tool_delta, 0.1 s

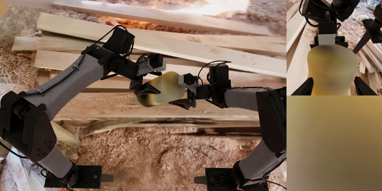R 79 680 314, -96 27 9, 10 2 99, 73. L 20 578 311, 81 57 -12, -12 -4 -99, 72. Camera 763, -5 91 41, 100 5 0

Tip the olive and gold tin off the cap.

R505499488500502499499 L510490514504501500499
